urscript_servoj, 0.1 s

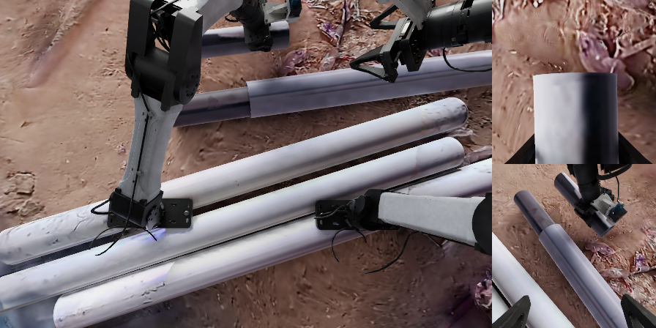R joints -10 85 77 -68 -39 -67, 314 -195 303, 30 59 -75, 89 -47 -1, 93. L joints -25 145 121 -45 16 55, 496 -30 84, 19 -39 -90, -98 -15 -14, 69. Camera 18 32 687, 18 -2 -98, 1 -100 2
servoj([-0.1724, 1.4810, 1.3517, -1.1825, -0.6840, -1.1622]) # right
rq_move(3) # right
servoj([-0.4377, 2.5376, 2.1149, -0.7883, 0.2750, 0.9595]) # left
rq_move(68) # left

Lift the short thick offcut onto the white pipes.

rq_move(0) # right
servoj([-0.4295, 2.4958, 2.1355, -0.8438, 0.2728, 0.9673]) # left
rq_move(178) # left
